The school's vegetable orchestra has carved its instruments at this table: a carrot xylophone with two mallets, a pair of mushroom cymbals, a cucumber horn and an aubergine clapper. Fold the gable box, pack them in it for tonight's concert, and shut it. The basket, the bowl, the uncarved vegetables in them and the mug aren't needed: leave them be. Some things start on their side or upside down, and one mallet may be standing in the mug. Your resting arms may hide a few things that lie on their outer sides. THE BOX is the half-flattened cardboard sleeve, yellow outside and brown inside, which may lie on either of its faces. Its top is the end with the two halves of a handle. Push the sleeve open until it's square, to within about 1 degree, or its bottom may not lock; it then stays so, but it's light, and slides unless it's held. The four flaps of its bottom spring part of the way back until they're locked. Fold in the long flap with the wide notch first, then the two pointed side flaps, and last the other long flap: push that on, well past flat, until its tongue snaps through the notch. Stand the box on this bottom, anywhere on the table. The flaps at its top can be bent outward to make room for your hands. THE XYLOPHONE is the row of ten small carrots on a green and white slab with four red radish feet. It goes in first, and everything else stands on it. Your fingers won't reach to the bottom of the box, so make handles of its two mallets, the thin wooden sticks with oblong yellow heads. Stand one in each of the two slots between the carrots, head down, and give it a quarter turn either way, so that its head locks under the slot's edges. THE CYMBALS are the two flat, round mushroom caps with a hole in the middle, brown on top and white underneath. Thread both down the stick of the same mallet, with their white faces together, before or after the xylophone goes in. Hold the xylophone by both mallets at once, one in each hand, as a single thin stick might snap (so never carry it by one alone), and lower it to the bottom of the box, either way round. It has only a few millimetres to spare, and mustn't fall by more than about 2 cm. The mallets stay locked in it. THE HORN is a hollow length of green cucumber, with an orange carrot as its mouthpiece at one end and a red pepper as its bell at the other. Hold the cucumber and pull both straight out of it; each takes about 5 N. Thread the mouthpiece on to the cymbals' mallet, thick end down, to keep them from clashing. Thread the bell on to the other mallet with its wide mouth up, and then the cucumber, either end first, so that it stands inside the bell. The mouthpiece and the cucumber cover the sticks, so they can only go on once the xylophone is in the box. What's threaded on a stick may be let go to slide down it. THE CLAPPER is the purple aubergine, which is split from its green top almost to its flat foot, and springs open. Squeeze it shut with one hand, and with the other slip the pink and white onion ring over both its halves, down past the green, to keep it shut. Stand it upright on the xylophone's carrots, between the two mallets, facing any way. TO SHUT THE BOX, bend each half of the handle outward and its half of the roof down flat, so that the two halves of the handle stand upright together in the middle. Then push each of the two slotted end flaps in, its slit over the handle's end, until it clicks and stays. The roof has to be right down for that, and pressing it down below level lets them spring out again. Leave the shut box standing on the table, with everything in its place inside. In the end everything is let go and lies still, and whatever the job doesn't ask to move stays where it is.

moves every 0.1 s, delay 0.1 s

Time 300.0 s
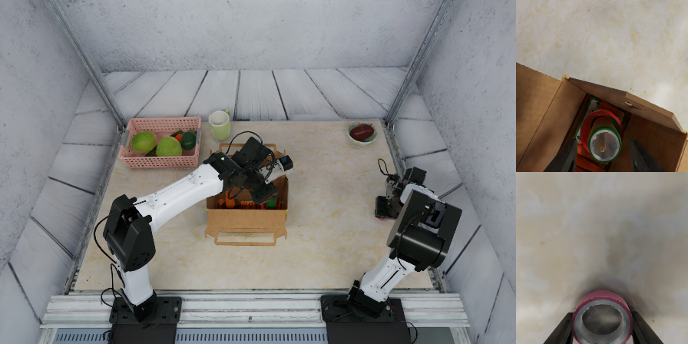C556 R604734362502597524599502483047 L509693362553582521539498408047

R489446506510492498490
R482453503510489499490
R473453502511484501490 L495480498
R466451501513480501490 L491458496
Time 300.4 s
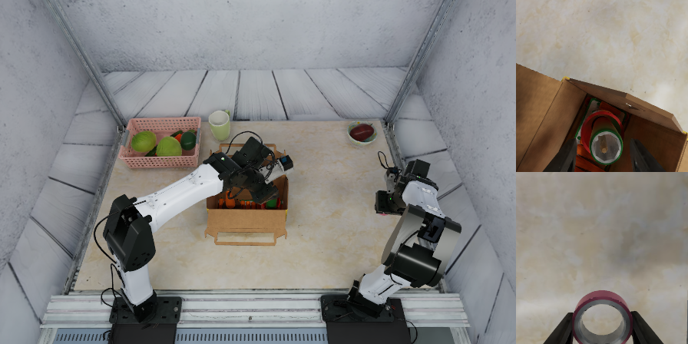C556 R600722361501596528599502488047 L509693362553582521539499408047

R461445501516477501490 L475446491500498499513
R457443500517476502490 L461444487501497498513
R461450500515478502490 L449461482499496499507
R466456501513480502490 L449474482498496500500
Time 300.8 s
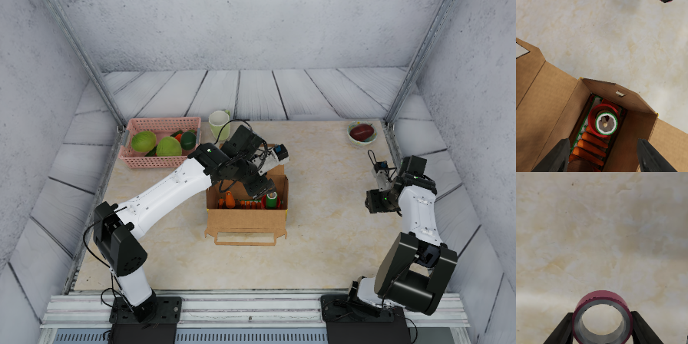C556 R585707358490593536599505512047 L503677361556579525541500409059

R470459502513482502490 L453488482496497501500
R482468505512488501490 L470500486495499503500
R481466505512488501490 L469502487496497502533
R479463505513487500490 L466501485498496500533
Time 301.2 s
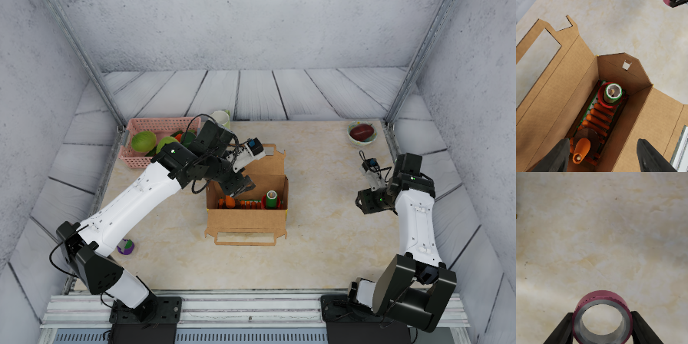C556 R576699355481590539596508528047 L490669357556578529546500411067

R473458505515484501490 L457498484499494499517
R471455504516483501490 L455493485500492497500
R471455503516484502490 L456494485501491497500
R471456502515484502490 L457501485500490498500
